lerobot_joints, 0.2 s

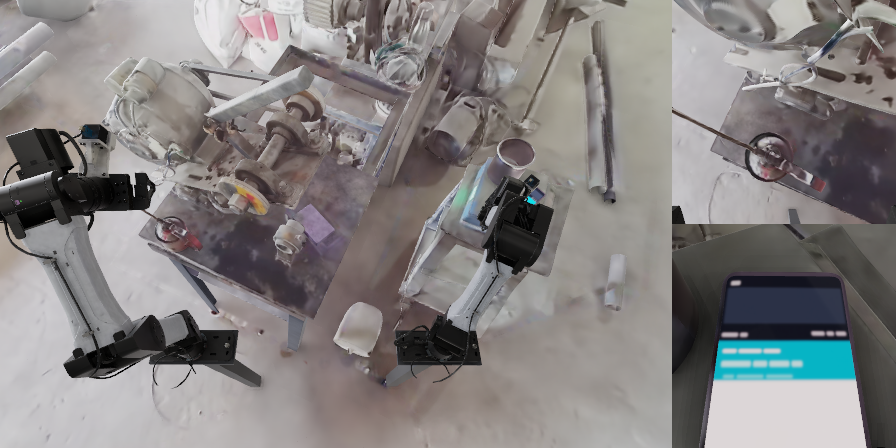R joints -28 119 57 23 20 14, 415 -592 20, 50 -64 -58, -79 -62 1, 76. L joints 24 70 105 -88 16 19, 238 368 366, 63 -1 -78, 0 -100 1, 95. Camera -171 -41 978, 48 -1 -88, 0 -100 1
{"right_j1.pos": -27.5, "right_j2.pos": 118.7, "right_j3.pos": 57.1, "right_j4.pos": 23.2, "right_j5.pos": 19.9, "right_j6.pos": 13.9, "right_grip.pos": 80, "left_j1.pos": 24.5, "left_j2.pos": 70.4, "left_j3.pos": 105.0, "left_j4.pos": -88.3, "left_j5.pos": 15.5, "left_j6.pos": 18.8, "left_grip.pos": 100}

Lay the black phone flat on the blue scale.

{"right_j1.pos": -27.1, "right_j2.pos": 120.3, "right_j3.pos": 58.3, "right_j4.pos": 22.8, "right_j5.pos": 21.4, "right_j6.pos": 15.0, "right_grip.pos": 38, "left_j1.pos": 24.5, "left_j2.pos": 70.4, "left_j3.pos": 105.0, "left_j4.pos": -88.3, "left_j5.pos": 15.5, "left_j6.pos": 18.8, "left_grip.pos": 100}
